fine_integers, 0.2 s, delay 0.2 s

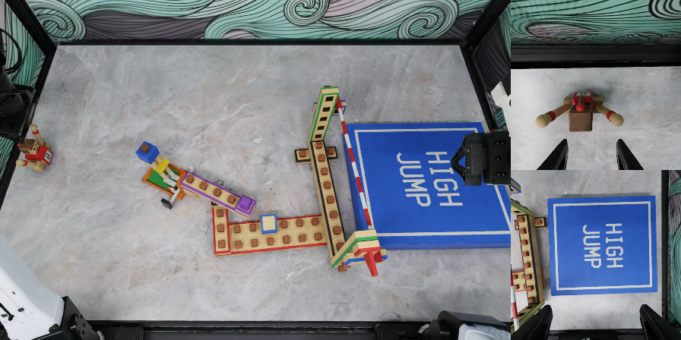R 244 -329 256, 42 0 -91, -1 -100 0, 82. L 400 483 109, 7 24 -97, 100 -3 6, 46. Camera -3 7 717, 45 0 -89, 0 -100 0
24400,-32940,25555,30666,-137,6715,8193,40021,48345,10882,-21374,-20971,-3307,4611

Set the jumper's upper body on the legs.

24411,-32960,25582,30661,-139,6729,8204,38897,48493,10973,-21182,-20544,-2794,4598
